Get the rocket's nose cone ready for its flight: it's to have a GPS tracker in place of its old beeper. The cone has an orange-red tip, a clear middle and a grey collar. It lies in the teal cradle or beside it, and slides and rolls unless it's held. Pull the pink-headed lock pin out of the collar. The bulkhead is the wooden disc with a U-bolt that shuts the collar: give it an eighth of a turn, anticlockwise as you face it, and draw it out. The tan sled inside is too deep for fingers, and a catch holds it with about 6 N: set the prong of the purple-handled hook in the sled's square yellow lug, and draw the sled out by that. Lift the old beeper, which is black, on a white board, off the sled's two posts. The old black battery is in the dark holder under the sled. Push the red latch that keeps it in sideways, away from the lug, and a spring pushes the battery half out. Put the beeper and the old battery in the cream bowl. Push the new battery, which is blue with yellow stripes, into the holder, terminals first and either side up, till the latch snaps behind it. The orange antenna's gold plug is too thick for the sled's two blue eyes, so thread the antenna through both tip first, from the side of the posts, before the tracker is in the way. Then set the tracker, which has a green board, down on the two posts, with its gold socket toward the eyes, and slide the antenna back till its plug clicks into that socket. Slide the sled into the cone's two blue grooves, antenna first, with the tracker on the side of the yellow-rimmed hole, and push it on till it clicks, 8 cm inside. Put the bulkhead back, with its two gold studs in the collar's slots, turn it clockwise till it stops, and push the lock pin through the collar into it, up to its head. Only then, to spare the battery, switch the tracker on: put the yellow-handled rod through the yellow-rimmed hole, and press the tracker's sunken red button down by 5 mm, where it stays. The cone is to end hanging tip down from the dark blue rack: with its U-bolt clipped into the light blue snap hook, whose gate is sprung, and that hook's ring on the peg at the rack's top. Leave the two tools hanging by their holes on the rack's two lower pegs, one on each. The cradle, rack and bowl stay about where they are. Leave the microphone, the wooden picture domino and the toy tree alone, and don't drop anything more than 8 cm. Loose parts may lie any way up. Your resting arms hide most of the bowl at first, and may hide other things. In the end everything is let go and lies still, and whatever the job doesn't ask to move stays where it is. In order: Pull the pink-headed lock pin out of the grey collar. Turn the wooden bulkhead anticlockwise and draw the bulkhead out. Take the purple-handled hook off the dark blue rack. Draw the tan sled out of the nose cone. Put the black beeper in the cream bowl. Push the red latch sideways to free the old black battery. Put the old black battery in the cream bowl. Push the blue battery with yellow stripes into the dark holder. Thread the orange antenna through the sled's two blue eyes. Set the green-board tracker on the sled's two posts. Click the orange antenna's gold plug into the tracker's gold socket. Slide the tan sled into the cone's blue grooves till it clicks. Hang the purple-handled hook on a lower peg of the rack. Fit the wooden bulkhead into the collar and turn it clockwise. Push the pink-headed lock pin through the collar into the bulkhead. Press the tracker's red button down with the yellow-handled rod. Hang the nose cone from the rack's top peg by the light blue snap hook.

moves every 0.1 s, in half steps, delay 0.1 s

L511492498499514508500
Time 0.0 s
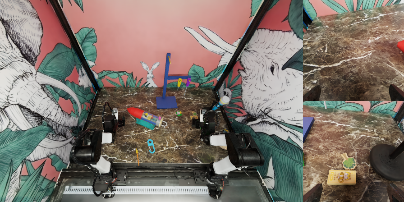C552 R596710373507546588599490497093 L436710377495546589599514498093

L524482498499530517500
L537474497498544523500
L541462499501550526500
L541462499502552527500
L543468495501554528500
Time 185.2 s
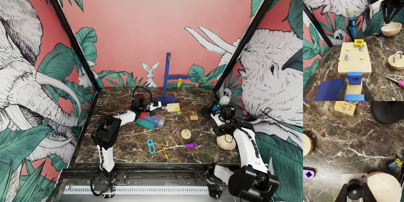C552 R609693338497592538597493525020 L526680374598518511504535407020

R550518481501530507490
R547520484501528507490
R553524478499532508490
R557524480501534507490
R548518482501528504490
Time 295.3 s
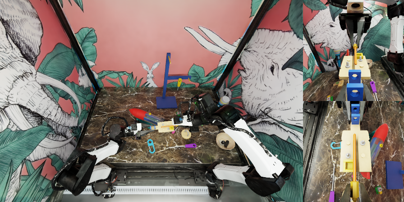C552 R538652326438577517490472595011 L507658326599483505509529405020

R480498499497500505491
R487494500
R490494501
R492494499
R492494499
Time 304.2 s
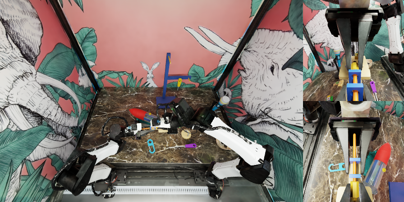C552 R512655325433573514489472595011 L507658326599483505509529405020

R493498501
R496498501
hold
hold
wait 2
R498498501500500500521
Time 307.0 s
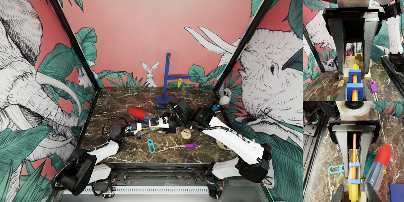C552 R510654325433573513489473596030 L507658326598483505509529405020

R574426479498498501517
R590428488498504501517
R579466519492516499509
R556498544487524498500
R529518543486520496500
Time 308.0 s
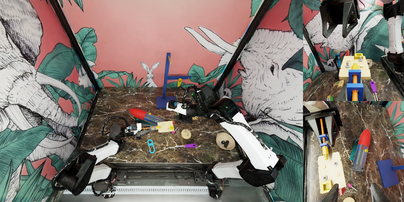C552 R531640336435571529516476596046 L507658326598483505509529405020

R518520585494550505500
R519530592493554504500
R516540586491556505500
R518548582491558505500
R518554579491560505500
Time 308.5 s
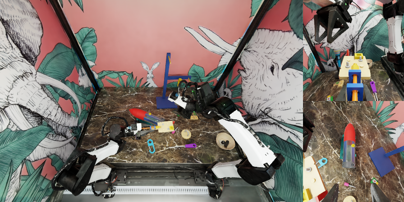C552 R535642347443570544543480588046 L507658326598483505509529405020

R520552578492560507500
R518552577495562507500
R519554574495562507500
R519558571494562505500
R519558568494562505500
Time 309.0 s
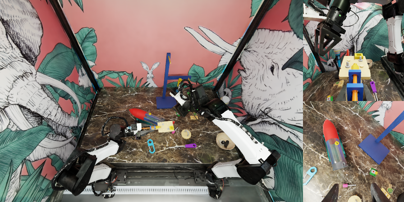C552 R539650357459571557571487569046 L507658326598483505509529405020

R517560562495562507500
R516562558495562507500
R517564554497562505500
R519566552497562505500
R519568550495562504500
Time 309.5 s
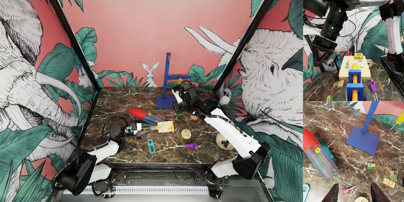C552 R542658365477573564591493540046 L507658326598483505509529405020

R519568547495562504500
R519570544495564504500
R521566540495564504500
R523562539498564504500
R523558536498564504500
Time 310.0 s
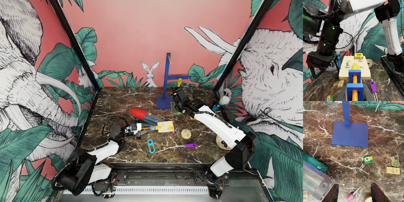C552 R545670372498577564600497507046 L507658326598483505509529405020

R525558532497562503500
R525562529496562501500
R527564525494562500500
R530568522494564500500
R531570518493564498500
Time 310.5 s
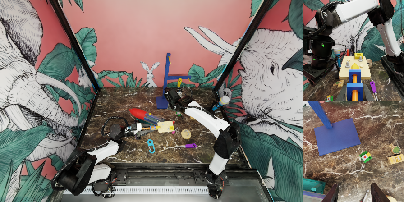C552 R546680378516580558596502472046 L507658326598483505509529405020

R533570517493564498500
R534570515493562495500
R539570514492562494500
R542570512491562492500
R542572509489562494500
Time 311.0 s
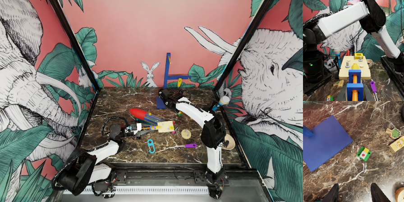C552 R547691382530583547580505440046 L507658326598483505509529405020

R542572503488560492500
R541570499488556492500
R537558494487544490500
R532552491488536489500
R528546489488528489500
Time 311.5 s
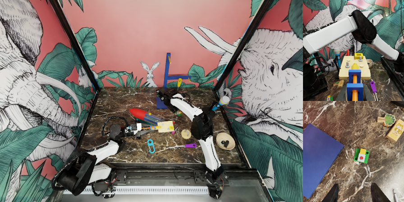C552 R550700387540586533556506417046 L507658326598483505509529405020

R524546488488524489500
R524548488488520489500
R522548489488518489500
R522546492488516489500
R520546493488516489500
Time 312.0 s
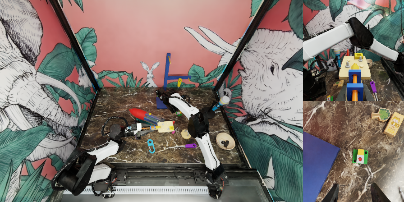C552 R550703388543586528545507411046 L507658326598483505509529405020

R521544490488512489500
R522538486487508488500
R523534483487506488500
R521530485487504488500
R519530486487502488500
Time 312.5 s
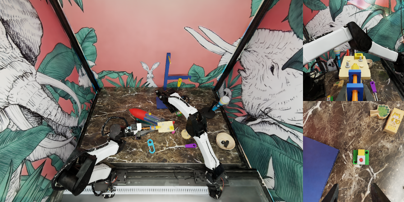C552 R551705389544586526539507408046 L507658326598483505509529405020

R519532486487502488500
R519532486487502488500
R518528487490500488500
R513516491493500492500
R509502495498500494500
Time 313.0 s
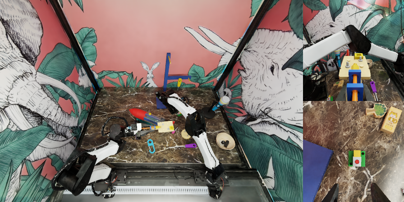C552 R552709388547586521539502408046 L507658326598483505509529405020

R507498496
R506498498
R504498499
R503500500
hold
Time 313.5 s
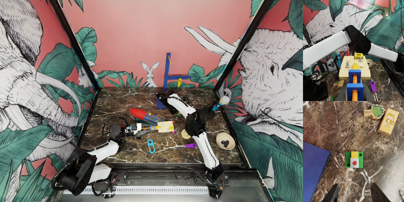C552 R553709387548585520539500408046 L507658326598483505509529405020

hold
hold
hold
R509518508501500504500
R519534516
R517528517502500506500
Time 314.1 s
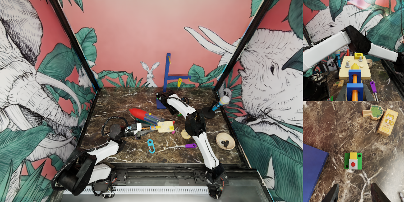C552 R554712386550585519538498408046 L507658326598483505509529405020

R512516526508500509500
R507512526508498509500
R503510521505498509500
R501506520507498508500
R501506520507498508500
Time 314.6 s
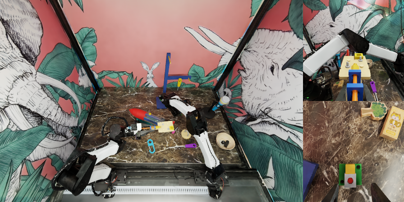C552 R559718388550585517536497407046 L507658326598483505509529405020

R502508514504496507500
R502506514504496507500
R500502516505496506500
R497500515507496508500
R498496513505498506500
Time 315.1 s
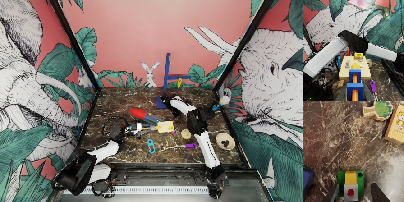C552 R562723389550585517536497407046 L507658326598483505509529405020

R498494510
R497494508
R497494508
R497494508
R495492507
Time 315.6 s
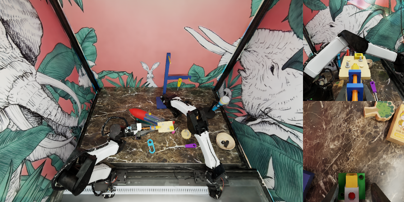C552 R562723389551584518536498407046 L507658326598483505509529405020

R495494507
R495492507
R495492507
R495494504
R494494502
R493494501
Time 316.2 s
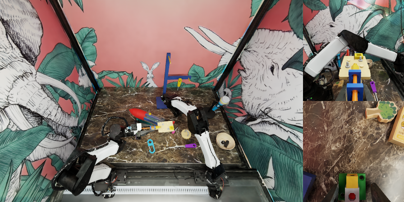C552 R562723390550585519537499407046 L507658326598483505509529405020

R493494501
R494494500
R494494500
R496494501
R498494501
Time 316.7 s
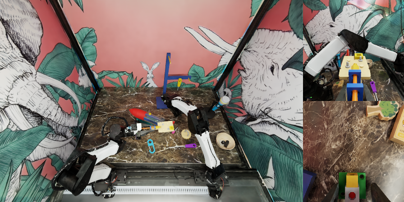C552 R562723390548586518537500407046 L507658326598483505509529405020

R501494502
R501494502
R501494502
R501496502
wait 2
R501498502500500497460
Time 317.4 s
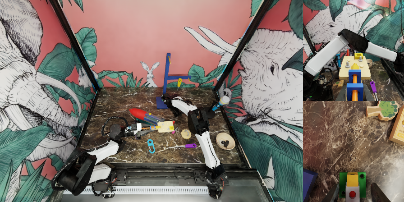C552 R562723390548586519537500407046 L507658326598483505509529405020

R501498502500500497460
R501498502500500497474
R503502497499500496484
R503504497497500497484
R504504499499500496484
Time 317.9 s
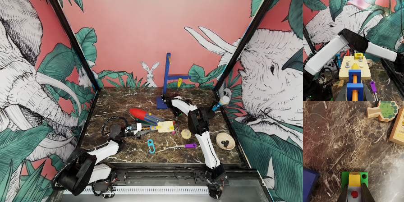C552 R562722391548586519537500407017 L507658326598483505509529405020

R503504500
R502506499
R502508499
R499508498
R499508498
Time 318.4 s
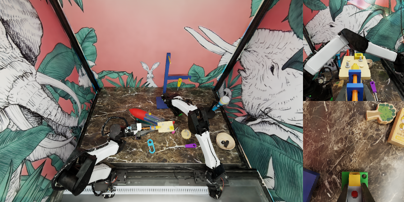C552 R562721391549585519537500407017 L507658326598483505509529405020

R499508498
R499510498
R499508498
R499508498
R500508500
R502504499
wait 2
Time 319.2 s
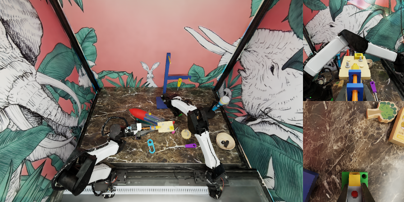C552 R562722391549585519537499407017 L507658326598483505509529405020

hold
R502454496
R502408493499498498490
R495392491502482496490
R488396486505468493490
R486408472502454490490
R481410474503448492490
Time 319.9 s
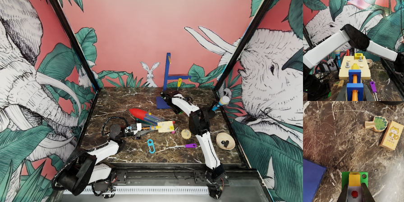C552 R561711389550584522544497410017 L507658326598483505509529405020

R479412481506444495490
R478412487506442495490
R475416487506440495490
R473418487506440495490
R468422485506438498490
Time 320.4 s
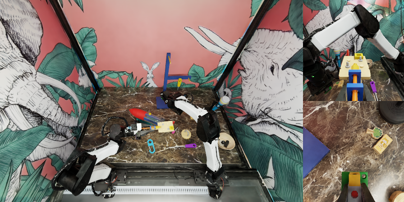C552 R558698382544582535571492430017 L507658326598483505509529405020

R467424483504438499490
R469422482506438500490
R466422482506438500490
R463424479504436502490
R462426477504436502490
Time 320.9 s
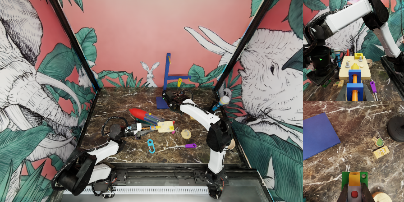C552 R554686377533581549590488458017 L507658326598483505509529405020

R462428475503436500490
R462430472503436500490
R461430470503434500490
R463432466502434499490
R464428465502434499490
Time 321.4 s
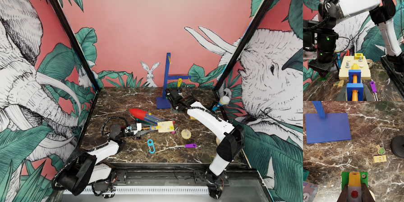C552 R551675371519580556598483492017 L507658326598483505509529405020

R465424462502434499490
R463426458500432500490
R461424457501432502490
R459422456503432503490
R459422456505432503490
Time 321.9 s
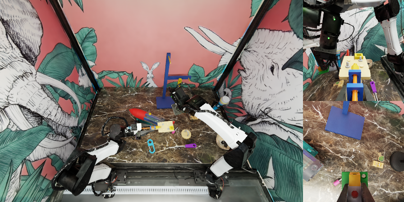C552 R547665364503582557594478527017 L507658326598483505509529405020

R460424453504432505490
R460426450504432505490
R459428446504430505490
R459430443504430505490
R461434439504430505490
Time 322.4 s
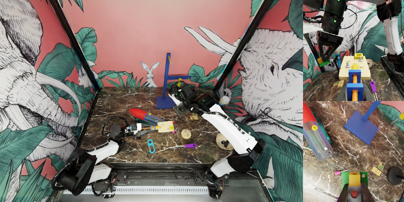C552 R543655357486583554577475558017 L507658326598483505509529405020

R461436436504430505490
R461442433504430505490
R460444432504430505490
R462446425502430506490
R464448418504430507490
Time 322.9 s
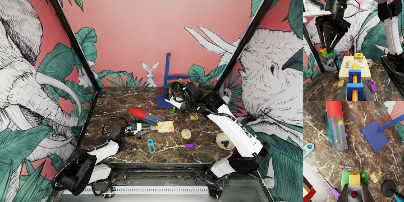C552 R539648348472585545551473582017 L507658326598483505509529405020

R463458411502432506490
R463468405502432506490
R463480399500432506490
R467488404498436507490
R474490424499450508490
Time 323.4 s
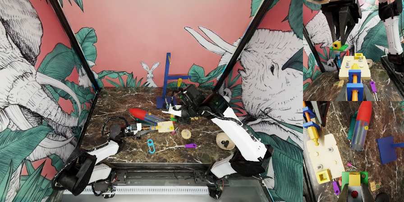C552 R534645334463587531516473595017 L507658326598483505509529405020

R469496437499456508490
R463496448502460511490
R460494453502464514490
R463494469503474516490
R462488483503482519490
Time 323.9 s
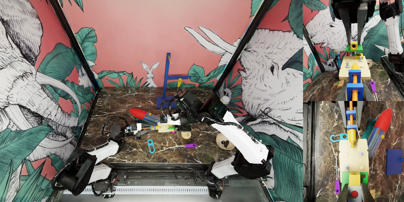C552 R530648325461590521494475597017 L507658326598483505509529405020

R464486492504488520490
R464486494504490520490
R462490496503492519490
R462490496503492519490
R463490497503492519490
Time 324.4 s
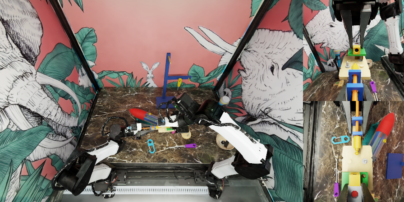C552 R527650324459589520491474596017 L507658326598483505509529405020

R467490499502494517490
R473488499502496517490
R475486498500496516490
R476486497500494516490
R478486496500494516490
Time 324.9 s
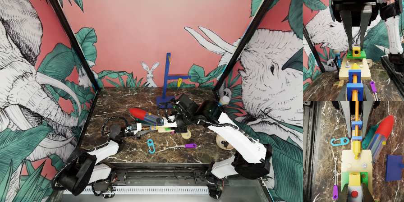C552 R526651324458589521491473596017 L507658326598483505509529405020

R478486496500494516490
R480486496500494513490
R486486493499496511490
R492488494499496508490
R496490495
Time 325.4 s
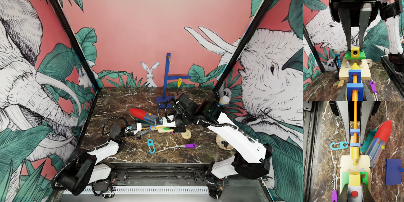C552 R523650324454587520491473596017 L507658326598483505509529405020

R502494496
R503498497
hold
hold
R501504502
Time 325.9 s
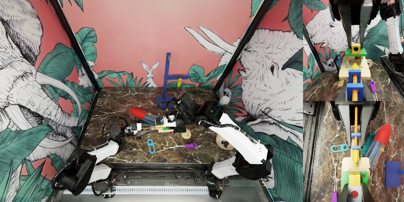C552 R523649324451585520490473596017 L507658326598483505509529405020

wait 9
R501504504501500502490
R501504504501498504490
R501506507500496506490
R498498507501496510490
R497494508501496510490
R495494504502496509490
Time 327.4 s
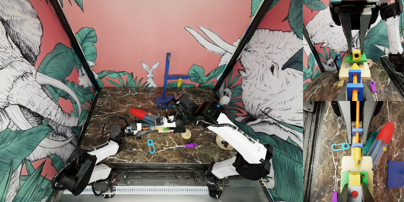C552 R523652324452586518489474596017 L507658326599483505509529405020

R495500504502498506490
R497504505501500504490
hold
hold
R499494498
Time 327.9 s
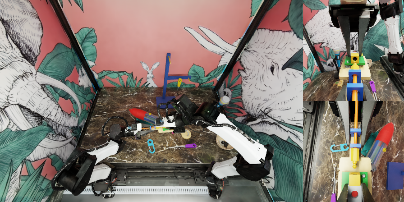C552 R523653325451585518489474596017 L507658325599484504509529405020

R500494500
R500494500
R499494498
R499494498
R499496498
hold
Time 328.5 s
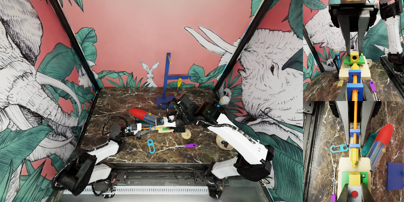C552 R523653325450585518490473596017 L507658325599484504509529405020

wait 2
R500504503
R498508504
R501512504500502500490
R501514504
R503510503
R501508502
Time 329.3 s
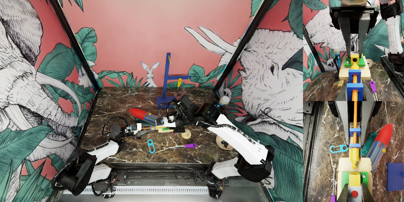C552 R523654326449584519490473596017 L507658326599484505509529405020

R501508502
R501508502
R501508502
R501508502
R501508502
R501508502
R501506502
R501506502
R501506502
R501506502
R501506502
R501506502
R501506502
R501506502
R501506502
R500506500
R500504500
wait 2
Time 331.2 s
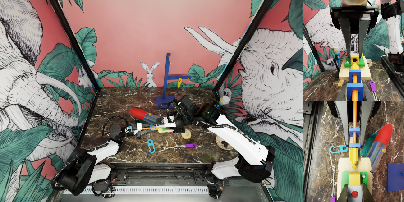C552 R523654326449584519491473596017 L507659326599484505509528405020

L499496498
L499494498
L499494498
R502500499500500497517 L499496498
R502500499500500497517 L499496498
R502500499500500497514 L500494497
R504494499 L500496497
R504494499 L500496497
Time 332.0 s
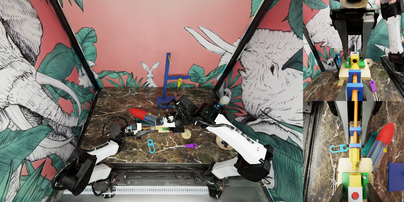C552 R523655326450585518490474596032 L507659326599484505510529405020

R504494499 L500496497
R502494499 L500496497
R502494499
R500496500
hold
hold
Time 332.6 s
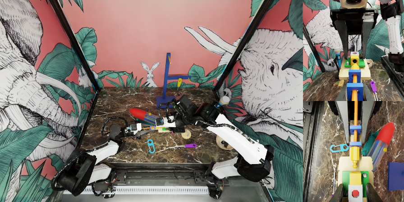C552 R523655326450585518490474596032 L507658326598483505510529405020

hold
R506484495499500498500 L501500502
R514470488496500498500
R531452487491494502540 L503502503497498500490
R544442486487488506540 L504510507490496501490
R555452490477478517530 L506516510486494502490
R556468489470468523510 L506520513481492503490
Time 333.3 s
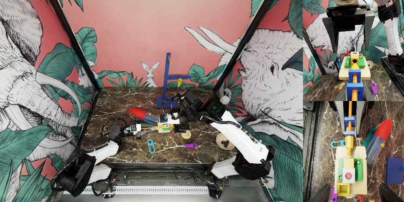C552 R529648327452586517491476597073 L508656324598482504509532406020

R551494482468464536505 L506520516480490504490
R540502476471462549500 L507524518478490505490
R529502475483466560500 L507530520476488505490
R521492482493470569500 L508534522474488507490
R515478490509478574500 L507534520474488507490
